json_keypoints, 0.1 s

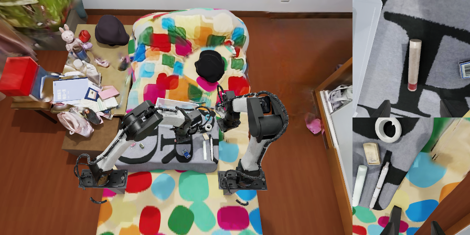R 271 -272 133, -1 0 -100, 42 -91 -1, 38. L 251 -36 71, 7 3 -100, -96 -25 -7, 50. Camera -188 -24 1132, 47 1 -88, 1 -100 -1
{"right": {"points": [272.9, -271.8, 252.8, 259.3, -245.4, 132.9, 283.5, -298.3, 132.6]}, "left": {"points": [242.8, -39.6, 190.8, 217.0, -44.6, 68.5, 285.0, -26.6, 73.7]}}

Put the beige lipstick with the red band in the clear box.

{"right": {"points": [273.1, -271.8, 252.8, 259.1, -244.9, 133.0, 283.8, -298.7, 132.6]}, "left": {"points": [246.8, -44.2, 185.1, 222.0, -47.6, 62.5, 291.2, -33.3, 68.6]}}
